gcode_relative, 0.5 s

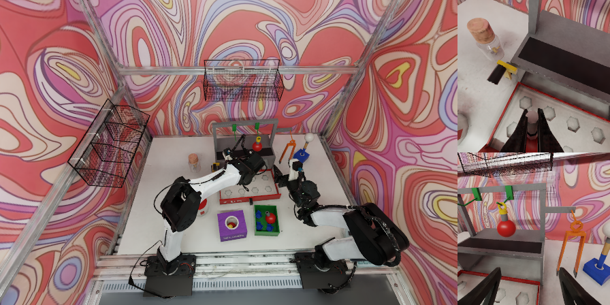R 358 -184 194, 97 25 2, 25 -97 -5, 71. L 372 53 150, 68 27 -68, 44 -89 8, 13. Camera -140 69 891, 64 -1 -77, -2 -100 -1

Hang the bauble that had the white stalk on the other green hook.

T1 G91 G1 X-49.9 Y24.4 Z-12.5 A8.1 B6.1 C12.2 S71.9
T2 G91 G1 X-17.8 Y-41.5 Z16.0 A-1.7 B0.6 C-15.7 S11.3
